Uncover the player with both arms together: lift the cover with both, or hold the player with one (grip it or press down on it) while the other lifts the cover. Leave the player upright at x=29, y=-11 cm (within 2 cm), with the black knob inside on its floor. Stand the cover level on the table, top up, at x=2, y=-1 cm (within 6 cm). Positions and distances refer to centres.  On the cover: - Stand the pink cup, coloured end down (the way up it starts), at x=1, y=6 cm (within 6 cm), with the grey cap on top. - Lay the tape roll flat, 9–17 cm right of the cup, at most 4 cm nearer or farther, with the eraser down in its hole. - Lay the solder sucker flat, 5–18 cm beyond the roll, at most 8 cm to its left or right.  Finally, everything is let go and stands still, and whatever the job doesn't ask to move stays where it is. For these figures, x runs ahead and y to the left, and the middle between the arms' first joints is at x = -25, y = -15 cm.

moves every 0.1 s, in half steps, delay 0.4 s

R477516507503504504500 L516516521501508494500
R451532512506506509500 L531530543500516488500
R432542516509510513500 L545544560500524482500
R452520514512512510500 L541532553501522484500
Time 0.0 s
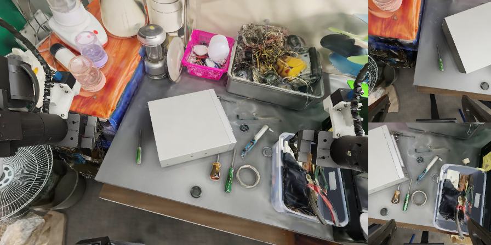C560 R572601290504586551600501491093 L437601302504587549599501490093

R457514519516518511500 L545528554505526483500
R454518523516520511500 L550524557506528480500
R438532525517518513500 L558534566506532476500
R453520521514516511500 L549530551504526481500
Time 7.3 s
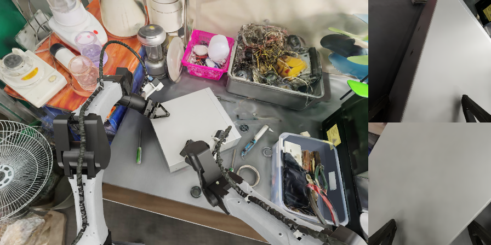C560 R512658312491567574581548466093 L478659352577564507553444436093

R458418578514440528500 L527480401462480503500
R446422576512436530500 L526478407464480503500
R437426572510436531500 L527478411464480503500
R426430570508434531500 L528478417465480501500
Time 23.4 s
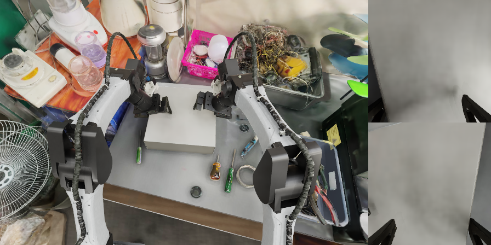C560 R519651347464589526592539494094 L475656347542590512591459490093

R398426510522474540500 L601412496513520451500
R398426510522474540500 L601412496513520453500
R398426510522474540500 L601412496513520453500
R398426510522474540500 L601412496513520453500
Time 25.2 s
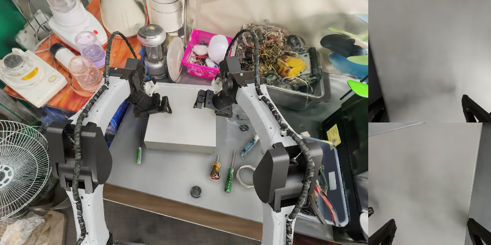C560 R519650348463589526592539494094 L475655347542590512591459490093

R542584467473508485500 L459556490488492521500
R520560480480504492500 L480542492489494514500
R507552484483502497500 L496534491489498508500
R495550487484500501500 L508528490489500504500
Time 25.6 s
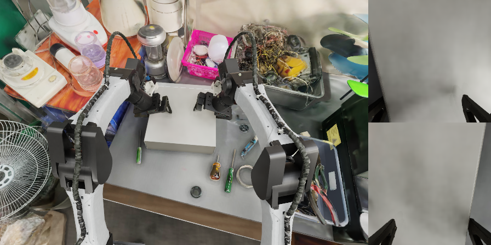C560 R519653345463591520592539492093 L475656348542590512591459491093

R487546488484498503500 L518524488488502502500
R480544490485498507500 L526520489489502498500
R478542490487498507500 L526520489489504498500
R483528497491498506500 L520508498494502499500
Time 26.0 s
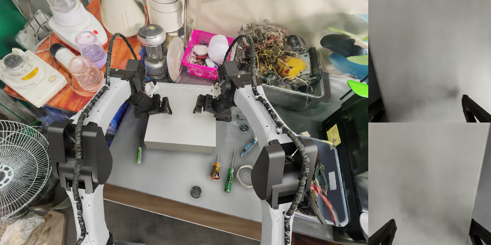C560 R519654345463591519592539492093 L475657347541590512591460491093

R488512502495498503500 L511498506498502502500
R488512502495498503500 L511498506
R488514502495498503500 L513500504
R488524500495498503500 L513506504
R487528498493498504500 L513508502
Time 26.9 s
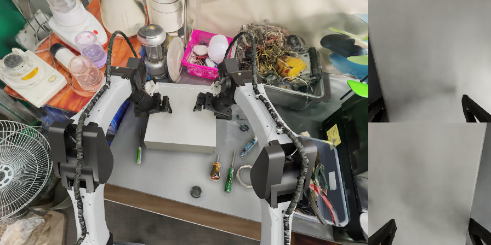C560 R519652345463591519592539491093 L475655348540591512592461492093

R487530498493498504500 L513508502
R487530498493498504500 L513508502
R471520496494494511500 L530498498498504490500
R452510493494492520500 L548488495496508480500
R435502492495488527500 L565480489496510470500
R418492490497484535500 L581470486494514460500
R404482490500480541500 L595462483495516456500
R392474489501478545500 L604454481497518452500
R384468488503476548500 L612448480496520448500
R382466489503474548500 L614448479498520447500
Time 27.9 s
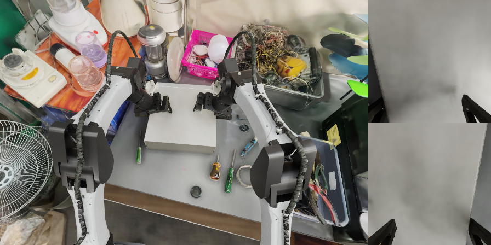C560 R519652345463591519592539491093 L475655348540591511592461492093

R380450493508474549500 L613434484502522447500
R380434499514474550500 L612420488508522445500
R380430499514474550500 L612418488508522445500
R382426499516474550500 L612416488508522445500
R382426499516474550500 L612416488508522445500
R382428499516474550500 L612416488506522446500
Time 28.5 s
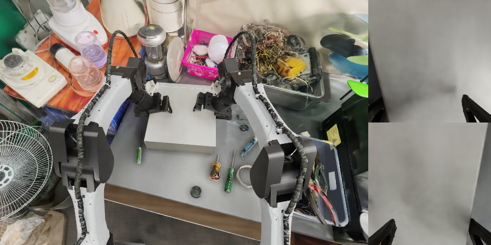C560 R519652345463591519592539491094 L475655348540591511592461492093

R382428499516474550500 L612418488506522446500
R382428499516474550500 L612418488508522445500
R382428499516474550500 L612424488508522447500
R382428499516474550500 L612426488506522448500
R382428499516474550500 L612426488506522448500
R382428499516474550500 L612426488506522448500
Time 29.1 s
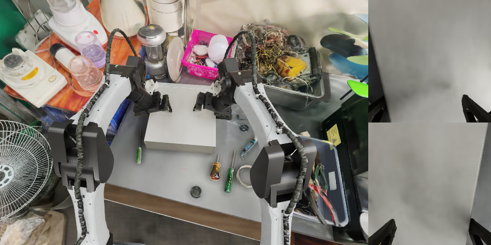C560 R519652345463591519592539491094 L475654348540591511591460492093

R382428499516474550500 L612428488506522448500
R382428499516474550500 L612428488506522448500
R382428499516474550500 L612428488506522448500
R384422503516474550500 L614428488506522446500
R387418504518474547500 L615426485506522446500
R391414507520476547500 L617426485505522444500
R392414509521476547500 L617424485507522442500
R392416509521476547500 L617426485507522442500
R392416509521476547500 L617426485507522444500
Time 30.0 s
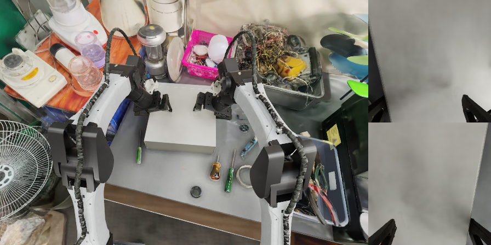C560 R519652345463591519592539491094 L475653348540591511591460492093

R392416509521476547500 L617426485507522444500
R392418509521476547500 L617426485505524444500
R392418509521476547500 L617426485505524444500
R392418509521476547500 L617426485507524444500
R392418509521476547500 L617426485507522444500
R392418509521476547500 L617426485505522444500
R396414510521478545500 L615422485508522445500
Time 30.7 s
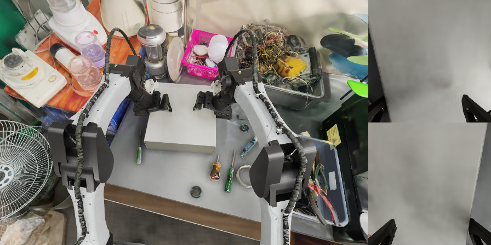C560 R519651346463591519592539491094 L475653348541591511591460492093

R400408512523478542500 L612418488508522447500
R400410512523478542500 L612418488508522447500
R398418510523478542500 L612418488508522447500
R398424508520478541500 L614420488508522447500
R398426508520478541500 L614420488508522447500
R398426508520478541500 L612422488508522447500
R398426508520478541500 L612422488508522447500
R400426508520478541500 L612422488508522447500
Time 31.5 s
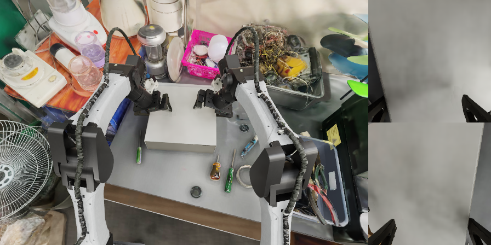C560 R519649346463591520591539491094 L475653348541591511591460492093

R400426508520476541500 L612422488508522447500
R394426503519476543500 L612418488508522449500
R390426499517474546500 L610414490508522449500
R390426499517474546500 L610414490508522449500
R389428497517476544500 L610418490508522449500
R389434495515474544500 L610430488508522449500
R389434495515474544500 L610434488508522449500
R389434495515474544500 L610434488508522449500
R389436495515474544500 L610434488508522449500
R389436495515474544500 L610434488508522449500
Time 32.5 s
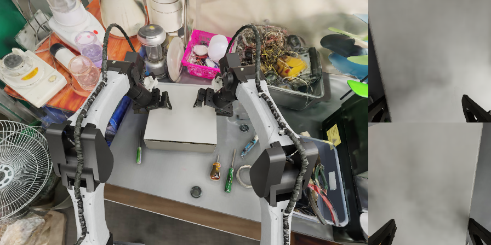C560 R519648346463590521591540492094 L475650348541590512591460492093

R389436495515474544500 L610434488508522449500
R389436495515474544500 L610434488508522449500
R395440496514484540500 L604444502513528455500
R401442495513492536500 L599450515520534457500
R403444495513494534500 L598454519522538459500
R400438501517500533500 L600454523526544458500
R399434506520502531500 L601454525528546456500
R401434503520498531500 L602454521526544454500
R402430507522498530500 L604454518523544453500
R404432509522500530500 L607454516523546451500
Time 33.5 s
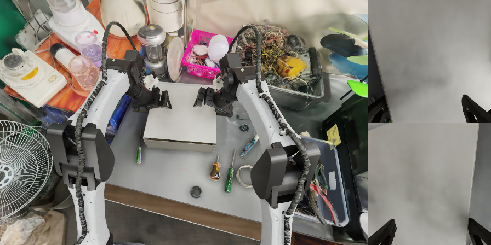C560 R519647347463590523591541488094 L475649349541590512591460488093

R404434511524500530500 L611456513521546449500
R405432515526502528500 L612458510522548449500
R406430519528502527500 L615460506520550447500
R408430520528502527500 L616460501518548447500
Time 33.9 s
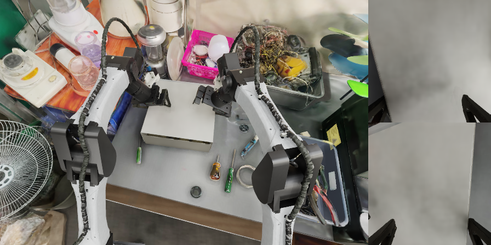C560 R518646348465589529589541481094 L474649353541590513590462478093

R410432518526496529500 L617460493514544448500
R411432516524490530500 L617458485510538449500
R413434513524486528500 L616458479506536450500
R413434513524484528500 L616458479506534450500
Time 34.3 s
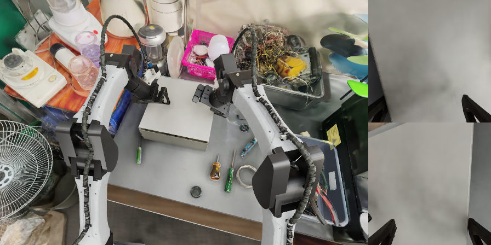C560 R517646349469589534587541474094 L474649357544589515587462468093

R413434511526484528500 L616460479506534450500
R413434511526484528500 L616460479505532452500
R411434512526484528500 L618460479505532452500
R411434514524482528500 L616460479505532452500
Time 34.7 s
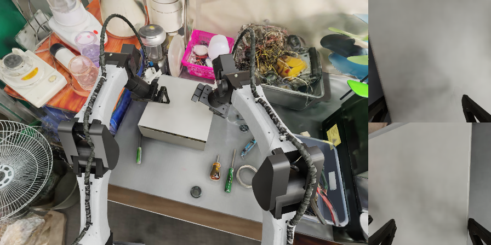C560 R517646350470588536586541471094 L474649358545588515585463463093

R411434512524482528500 L616460479505532452500
R423436513523486526500 L618462479505534452500
R431438512523490524500 L620462478505534452500
R437440512523492522500 L620464478505536452500
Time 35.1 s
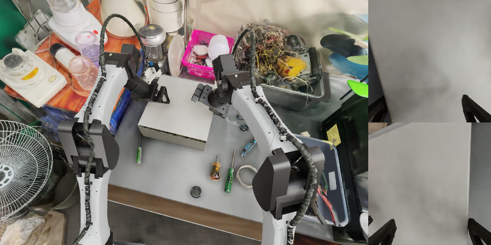C560 R517646350470588536586541470094 L474649358545588515585462463093

R443442513522494520500 L620464478505536452500
R447444512522496520500 L622466478503536453500
R453446511522496518500 L622468476503536455500
R458446512522498516500 L621468474501536455500
R460446512520498517500 L619470472502534457500
R458446512520496517500 L619470472502534457500
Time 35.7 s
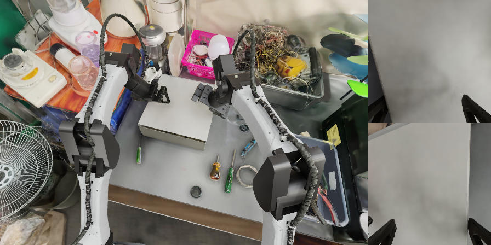C560 R517646350471588537586541469094 L474649359546587515584462461093

R458446512520494517500 L617470471500532457500
R456446513520494517500 L617472471500532457500
R456446513522494516500 L617472471500532457500
R456446513520494517500 L616472469500532457500
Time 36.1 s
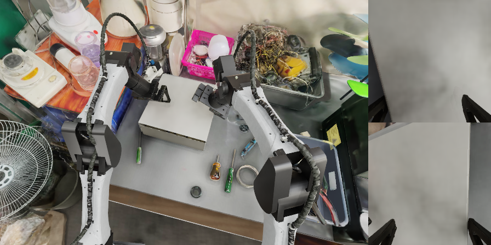C560 R518646350472588538585542467094 L474648360547587515583462460093

R456446513520494517500 L616472469500532457500
R456446513520494517500 L616472469500532457500
R456446513520492517500 L616472469500532457500
R443432501522490518500 L604458451496528460500
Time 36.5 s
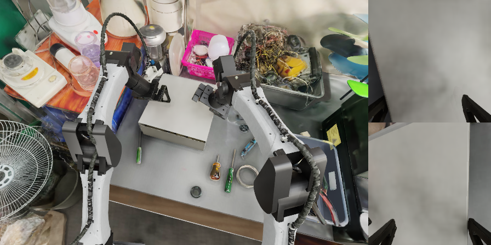C560 R518646350472588538585542467094 L475648360547587515583462459093

R431420489523486522500 L593444433493524463500
R418408479523484526500 L581430417489522463500
R407398472522482528500 L571408404487518466500
R408406479522482528500 L572412410487518466500
R408398469522482528500 L567404395485518466500
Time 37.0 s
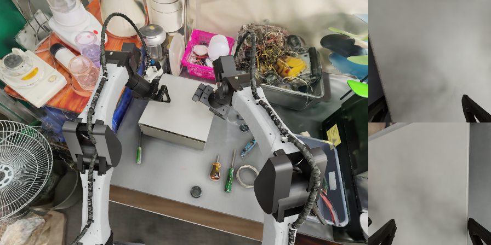C560 R518646350472588538585542467094 L475649359547587515583462459093

R406392459522484528500 L560398380483518467500
R410406469522484526500 L564412390483518467500
R411398465523484526500 L559402386487518466500
R413396462523486526500 L556396383491520465500
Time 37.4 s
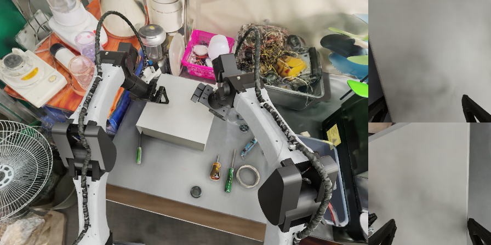C560 R516639345471587539584543468094 L473645355547587515583462460093

R417414474522486526500 L563414394489520465500
R414416468522488526500 L554414391493520465500
R411420465523488524500 L549418386493520463500
R415434472521488524500 L552430394491520463500
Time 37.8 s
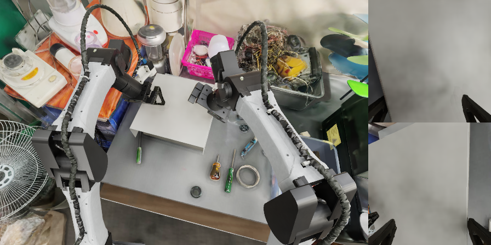C560 R513631337470587539585543469094 L470637347547587515584462461093

R409434471525490526500 L544432391493520463500
R405436472528492527500 L539440386495520462500
R409444481528492527500 L539448388492520461500
R404442486530494529500 L533450387494518460500
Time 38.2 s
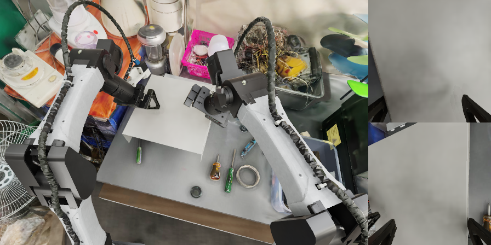C560 R510624329470587540585543470094 L467630339547587517584462461093

R404442488532496530500 L533452387496518458500
R407444492532498530500 L534460385494516458500
R405440492535500532500 L532458382491516457500
R405438496535502534500 L531458380491514455500
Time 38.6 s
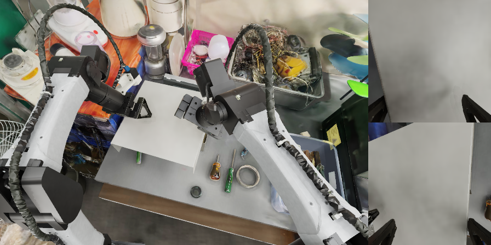C560 R504621318470587539585543471094 L461627329546587518585463461093

R406438500535502534500 L533462379489514455500
R404438499535504534500 L530464374487512454500
R404438497536506536500 L529464370485512454500
R407438502536506536500 L534466373483512454500
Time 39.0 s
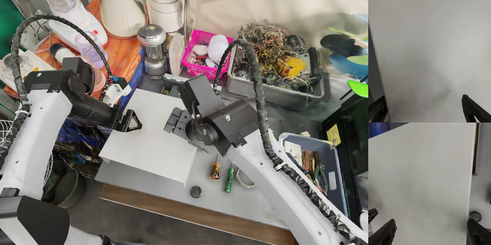C560 R497622307470587538586542471094 L455627319545587519585465461093

R405442503536508538500 L533472369481510455500
R404446509536512540500 L535478367479510453500
R413446525534512540500 L546480381477508454500
R422456540535512542500 L554496400477508456500
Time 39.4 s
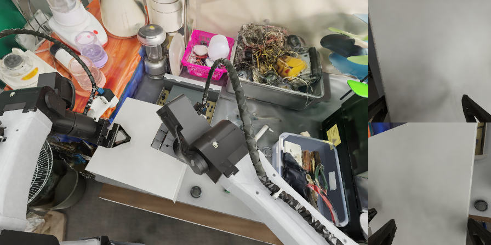C560 R490622297470587538586542473094 L448627308546586522585465460093

R429464555537512542500 L561506415479508455500
R430462559539510541500 L560510421479508455500
R428456567539510543500 L560506431479506457500
R430446577541510545500 L564500441481504457500
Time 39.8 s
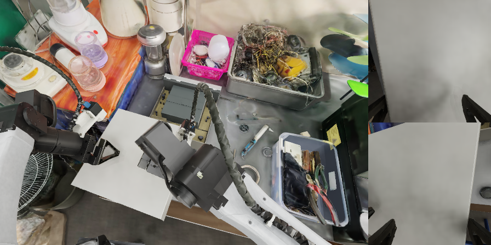C560 R485624287470587538587542473094 L442628299546586523584465459093

R434442578541510545500 L566498442479504457500
R434440578541508545500 L566496440477502458500
R434436578541508545500 L566492440477502458500
R436434578541508545500 L568492440477502456500
